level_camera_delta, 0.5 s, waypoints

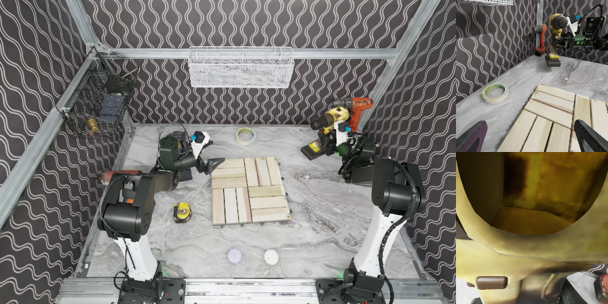R 400 720 686, -39 6 92, 91 -9 40, 47. L -43 692 564, 86 16 48, 49 -2 -87, 90. Camera 876, 0 78 63, 100 0 0

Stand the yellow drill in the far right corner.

R571456514521525497456 L500500500500500500501
